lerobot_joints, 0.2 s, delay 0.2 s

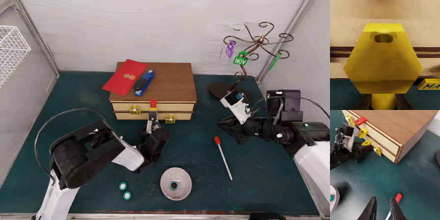R joints 2 65 56 -41 -30 -31, 297 -214 206, 54 51 -67, 69 -73 0, 19. L joints -48 127 54 46 -46 -20, 405 25 28, 95 2 -32, 2 -100 0, 26. Camera -20 -4 688, 61 -3 -79, 0 -100 3
{"right_j1.pos": 1.5, "right_j2.pos": 64.8, "right_j3.pos": 55.8, "right_j4.pos": -41.0, "right_j5.pos": -30.3, "right_j6.pos": -30.6, "right_grip.pos": 21, "left_j1.pos": -48.4, "left_j2.pos": 126.9, "left_j3.pos": 54.4, "left_j4.pos": 46.1, "left_j5.pos": -46.0, "left_j6.pos": -19.9, "left_grip.pos": 28}

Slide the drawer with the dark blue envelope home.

{"right_j1.pos": 1.5, "right_j2.pos": 64.8, "right_j3.pos": 55.8, "right_j4.pos": -41.0, "right_j5.pos": -30.3, "right_j6.pos": -30.6, "right_grip.pos": 22, "left_j1.pos": -47.9, "left_j2.pos": 127.2, "left_j3.pos": 55.6, "left_j4.pos": 46.8, "left_j5.pos": -45.6, "left_j6.pos": -19.0, "left_grip.pos": 55}
